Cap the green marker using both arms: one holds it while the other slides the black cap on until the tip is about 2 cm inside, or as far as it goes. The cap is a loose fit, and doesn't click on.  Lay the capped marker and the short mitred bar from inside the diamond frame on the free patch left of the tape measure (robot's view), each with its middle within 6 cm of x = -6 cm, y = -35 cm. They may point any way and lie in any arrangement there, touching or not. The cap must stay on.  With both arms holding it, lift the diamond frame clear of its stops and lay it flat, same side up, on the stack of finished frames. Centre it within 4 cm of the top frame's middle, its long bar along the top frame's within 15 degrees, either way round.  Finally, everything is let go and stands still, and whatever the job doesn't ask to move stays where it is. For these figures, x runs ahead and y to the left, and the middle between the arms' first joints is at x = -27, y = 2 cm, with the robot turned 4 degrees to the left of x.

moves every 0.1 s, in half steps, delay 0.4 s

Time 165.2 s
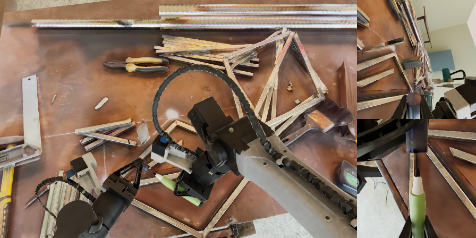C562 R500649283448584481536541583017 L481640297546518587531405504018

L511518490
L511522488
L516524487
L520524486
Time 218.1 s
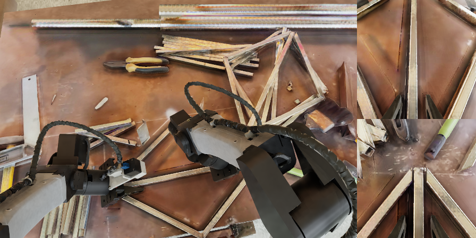C562 R540671306558581512521499402025 L477670292576563515520499402023

R499500496498500500489 L497500495498500501489
R498490493 L498490493
R498480491 L500480492
R499468489 L498468491
R501458488 L500456490
R501438486 L501436488
R501420486 L501418488
R500396490 L500396492
R500382494 L499380496
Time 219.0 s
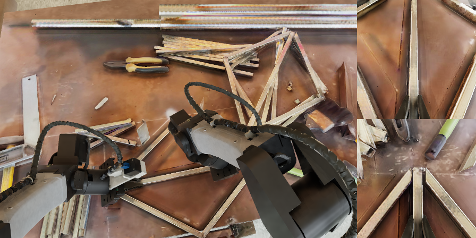C562 R540671306558581512521500402012 L477670293576564515520499402012

R500372494 L499370496
R502368492 L500368492
R502366490 L500366490
R503364486 L501364488
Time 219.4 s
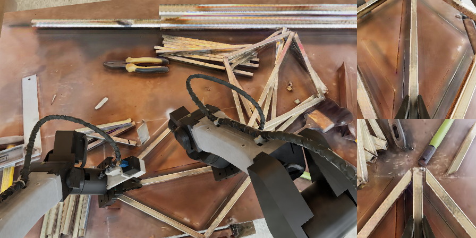C562 R540663304558581510521497402012 L477663291576564513520497402012

R503396486 L501398486
R504430484 L503430486
R504460484 L504460484
R503468486 L503468488
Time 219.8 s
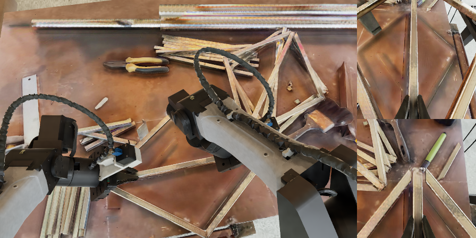C562 R540647305558581510521498402012 L477647291576564514520497402012

R500468490 L502468492
R500470492 L501468494
R500470492506500501490 L501468496
R501470494506500501490 L501468496506498501490
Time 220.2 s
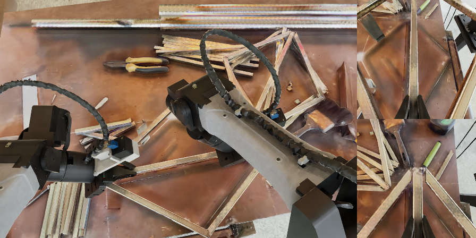C562 R540640304558581510520497402012 L477640291576564513520497402012

R501468496508500502490 L502470500506498501490
R503468497508500500490 L502472500506500500490
R502468499510500500490 L502474500506500500490
R502468499510500500490 L503474503508500500490
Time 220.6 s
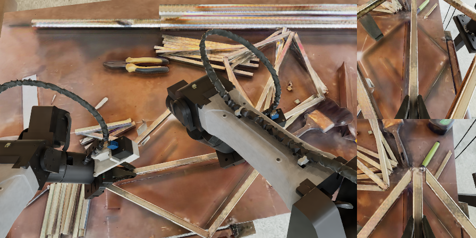C562 R540640303558581509521496402012 L477640290576564513520495402012

R502468499510500500490 L503474505508500500490
R502468499510500500490 L503474505508500500490
R502470499510500500490 L501474502508500500490
R502472499508500500490 L501476502506500500490
R500476502508500500490 L501480502
R499482504506500500490 L499484504
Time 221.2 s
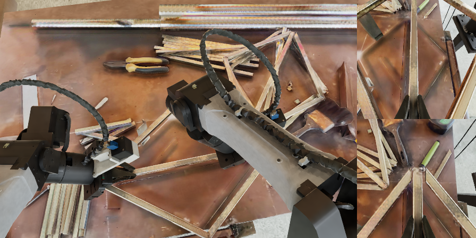C562 R540640303558581509521496402012 L477639289575565512521495402012

R499482504506500500490 L499486504
R499482504506500500490 L499486504
R499484504506500500490 L499486504
R499484504506500501490 L499488504
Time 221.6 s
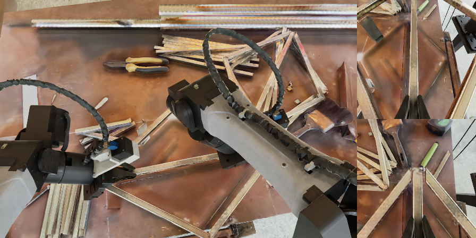C562 R540638302558581509520497402012 L478638289575565513520496402012

R499484504506500501490 L499488504
R499484504506500501490 L499488504
R499484504506500501490 L499488504
R499486504506500501490 L499488504
R499486504 L499490504
R498492501 L500494502
R498494501
R498496501
R498496501
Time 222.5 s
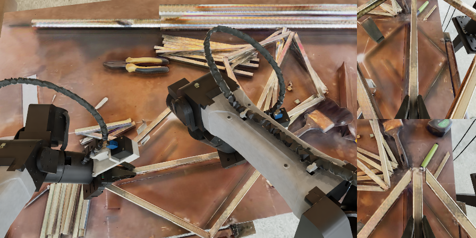C562 R541637303558581510520498402012 L478637290575564513520497402012

R498496501
R498496501
hold
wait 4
R512492526502492500490 L517494513500492500490
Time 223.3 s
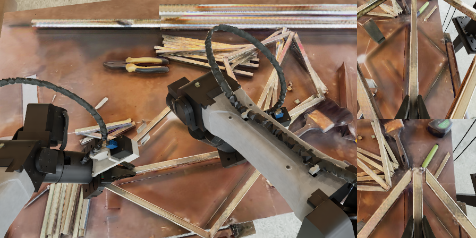C562 R541636303558581511520499402012 L478636290575564514520498402012

R526484552502486500490 L533486523500486500490
R535480573502480500490 L548480532500480500490
R536484587502474500490 L554484540500476500490
R534492595501474502490 L552488546500474502490
R533496599501472502490 L552494548499472504490
R530504604501470504490 L553500552499472504490
R526514610501470504490 L552506554499470504490
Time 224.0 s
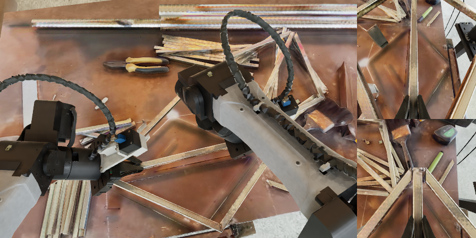C562 R545633308558580514525498403012 L483633292575564518525498403012

R525518613501470504490 L551512558499470504490
R512522592501476504490 L533516549499476506490
R514522594501476504490 L538518555500476506490
R521522598502476507490 L542518556501476504490
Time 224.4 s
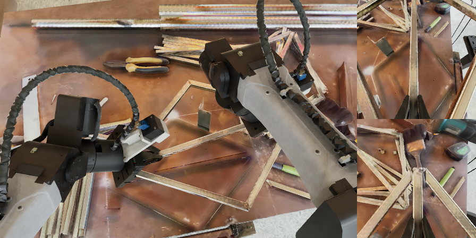C562 R554629321557580520536498407012 L494630298573563526536497407012

R528520610503472505490 L554516565503474505490
R517520589505478505490 L540518555505480505490
R514520592505476505490 L541518558505478505490
R517520599504474507490 L543518560505476505490
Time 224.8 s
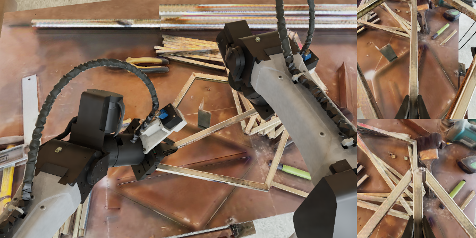C562 R558630330555580523544496410012 L500630301571564531543496410012

R523518613504472507490 L555516569505472505490
R526518618505470505490 L562518573505470505490
R526520618504468507490 L565520572507470506490
R525520615504470507490 L561522571506470508490
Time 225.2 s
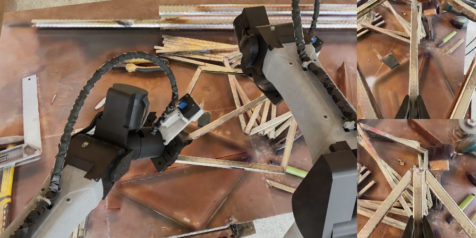C562 R563630339553581527551495414012 L508630307568564536551495414012

R525524615506470508490 L563528571506470508490
R525530613506470508490 L565532572506470508490
R520534602506472508490 L558536564506472508490
R518540601504470507490 L556544564506472508490
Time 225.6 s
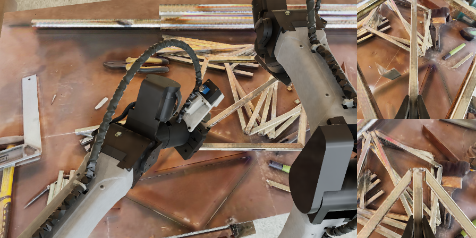C562 R569631353549581532560494420012 L518630314563565543560494420012

R516546601504470507490 L556550565506472508490
R513542590506474508490 L547550561506474508490
R515550588504474507490 L551556560506474508490
R513554590504472507490 L553560561506474508490
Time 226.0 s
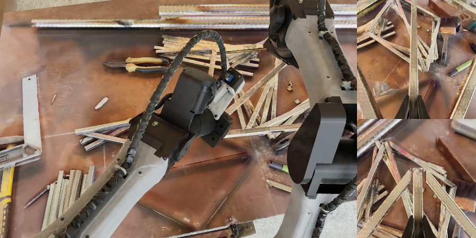C562 R576633367545581537570495428012 L530632322557565550569494428012

R508546582506474508490 L544556556506476508490
R509554581504474507490 L546562557506476508490
R507556580504474507490 L546566555506474508490
R509556579504478507490 L541568560506478508490
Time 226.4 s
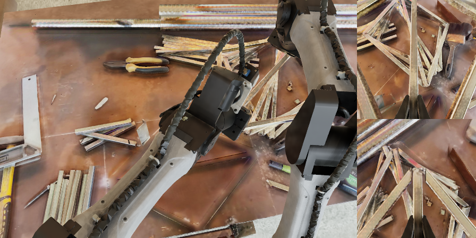C562 R581638378540582541576495436012 L539637329552566555576495435012

R513562565504484507490 L532572555506484508490
R507564547502490507490 L518570544504490507490
R505560536502492509490 L509566537504494507490
R501552531502492507490 L504560532506494508490
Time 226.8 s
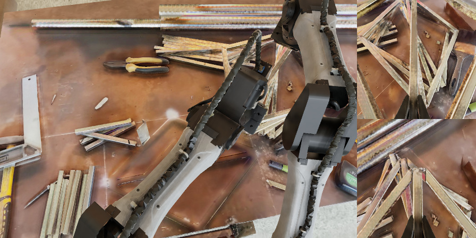C562 R585644388536581546582496443012 L548643336546566560582496443012

R497548528504494507490 L503558530508494508490
R496546524504494507490 L500558525509496506490
R495548521504494507490 L496560524509496506490
R493548521504494507490 L497558522507496506490
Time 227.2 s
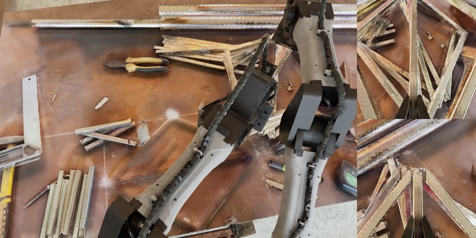C562 R587650392535582545583496444012 L551648339544566560583495444012

R494544517502494507490 L498552518506496508490
R494526517504494507490 L498536518506496508490
R496514517504494507490 L498526518507496506490
R494516517504494507531 L497526520507496506531
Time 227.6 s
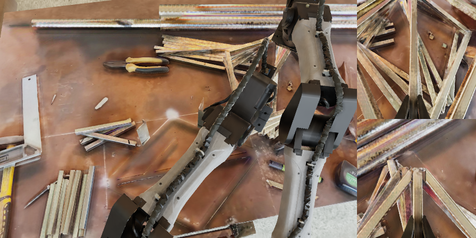C562 R588652393535582546583496445012 L552651340544566561583496444012

R494516517504494507531 L497526520507496506531
R496520517504494507524 L498530518507498506524
R497522520505494505500 L499534512506502508500
R499520522507494506500 L500538510504502509500
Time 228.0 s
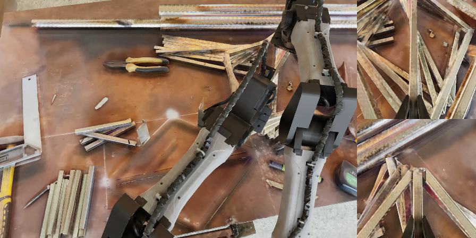C562 R588653393534582546583496445015 L552652340544566561583495445015

R498520524507494506500 L502538509504504509500
R497508522507494504500 L500524506504504509500
R495494519507494504500 L497512503504504509500
R492478515507492504500 L494492499504504509500
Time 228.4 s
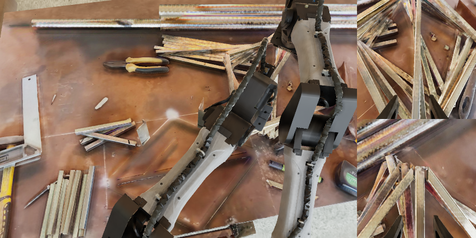C562 R587653392534583544583496444042 L552651341543565563585496447041

R489460510507494504500 L490474491504504509500
R492450492507494504500 L489450477504504507505
R494440476507494504500 L491426463507504506505
R491448454505494503514 L487412443510504502513
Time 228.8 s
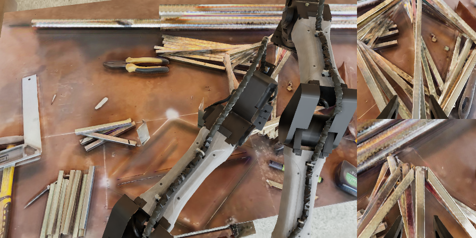C562 R587651392534583545583496444042 L552650341542566563585496447041

R489454452509494504514 L490416434512504501511
R488472466512494503508 L495434439514506501506
R490486483514494503511 L500452457515504500511
R490500498514494503510 L499472471515504500510
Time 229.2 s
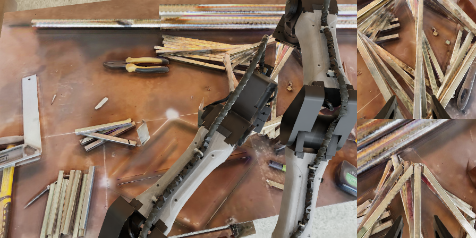C562 R585643387533584544583496445045 L549648337540569560585496448048

R492510500512494503505 L496486476512502501506
R493508502514494503500 L497486481512502501500
R494504509514494503500 L502476484515504500500
R497500514516494502500 L503470488515504498500
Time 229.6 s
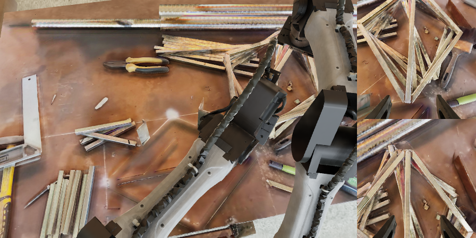C562 R583635376533584543583495445063 L547638326540569560585497447063

R496500516516494502500 L503468488515504500500
R497504514514494503500 L502470490515504500500
R497504514512494503500 L503474488513504499500
R498504516512496503500 L502480490512504501500
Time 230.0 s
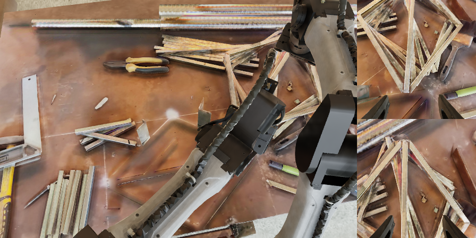C562 R581636371533584542583495445065 L545640321539570560585497448065

R498508518512494503500 L503482497512504501500
R499510522512494503500 L504482501512504501500
R500512525512494503500 L503484503512504501500
R500510527512494503500 L503482503512506501500
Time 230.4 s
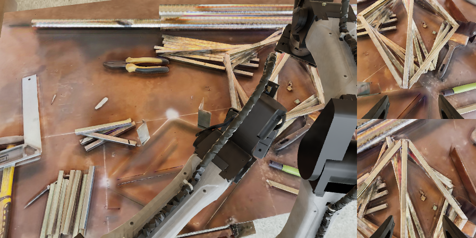C562 R581634369533584543583496445065 L545638318540569561585497448065

R500510527512494503500 L503482503512506501500
R500510527512494503500 L505480503512506501500
R500510527512494503500 L505480503512506501500
R500510527510494502500 L505482503512506501500
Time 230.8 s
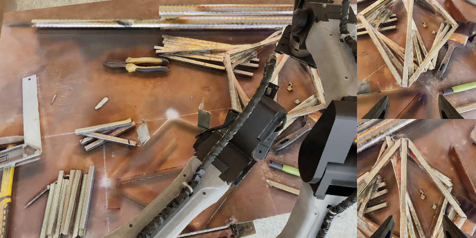C562 R581634368533584543583496445065 L545638318540569561585497448065

R500508527510494502500 L505482503512506501500
R500508525510494502500 L505482503512506501500
R500508525510494502500 L503482503512506501500
R500508525510494502500 L503482503512506501500
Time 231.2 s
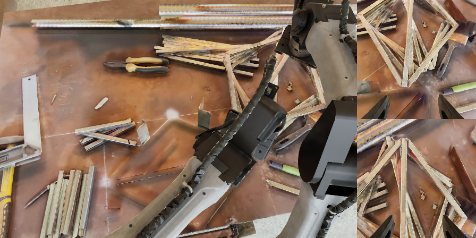C562 R581635368533584544583496445065 L545638318540569561585497448065

R500508525510494502500 L503484503510504502500
R500508525509494504500 L505484503510504502500
R500510525509494504500 L503486503510504502500
R499508522509494504500 L503486503510506502500
R497510520507494504500 L503488503508506502500
R498510518507494504500 L503488503508506502500
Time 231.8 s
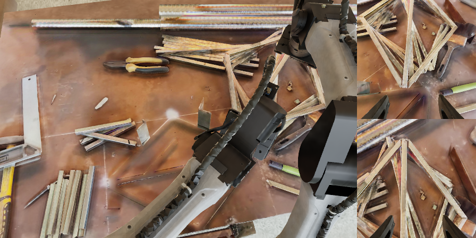C562 R581634368533583544583496445065 L545637318540568562585497448065

R498506518507494504500 L504488501507506504500
R498506518507494504500 L504488501507506504500
R497504520507494504500 L504488501508506502500
R498504518507494504500 L503488503508506502500
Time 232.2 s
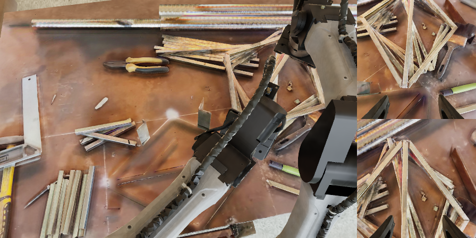C562 R581635369533583545583497445065 L545637318540567562586497448065

R498504518507494504500 L504488501507506504500
R498504518507494504500 L504488501508506502500
R498504518507494504500 L504488501508506502500
R498504518507494504500 L504488501508506502500
R496502516505496503500 L504488501507506504500
R499500512 L504488501508506502500
R502502507 L504490501508504502500
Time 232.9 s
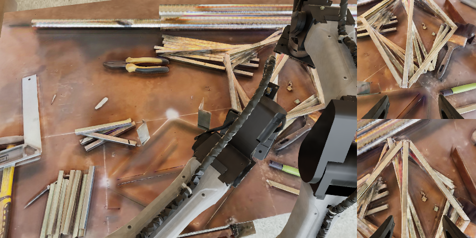C562 R580635369533583545583497445065 L545637318540567562586497448065

R503502505 L504488501508504502500
R503502505 L504490501508504502500
R503502503 L502492500505504503500
R503502503 L502492500505504503500
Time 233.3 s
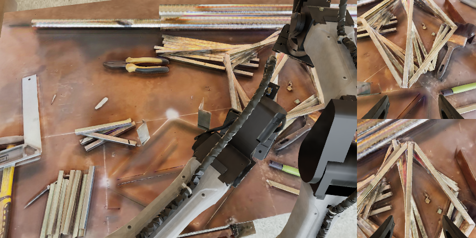C562 R580635371531582548585499447065 L545637318540567562585497448065

R503502503 L502494500505504503500
R503502503 L502494500505504503500
R503502503 L502494500505504503500
R503502503 L502494500505504503500
R503502503 L502494500505504503500
R503502503 L502494500
R503502503 L501494502
R501502502 L500494502
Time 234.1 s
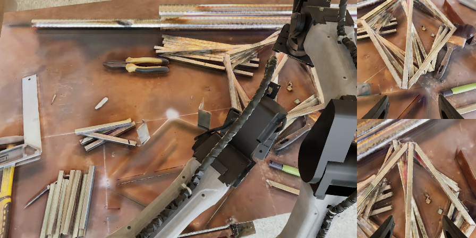C562 R579635371530582548585500447065 L545637318541567562585498447065

R499502504 L500496502
hold
R500502502
R499502504
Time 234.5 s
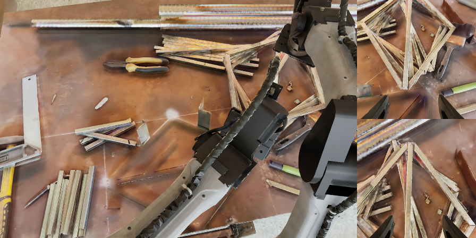C562 R580635371531582548585500447065 L545636318541566563584500446065

R499502504
R499502504
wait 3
R500504502
R500506500
R500508500
R498508500
R498508500
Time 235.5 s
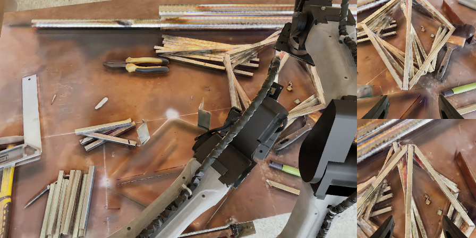C562 R580634371531582549585500447065 L545636318541566563584500446065

done
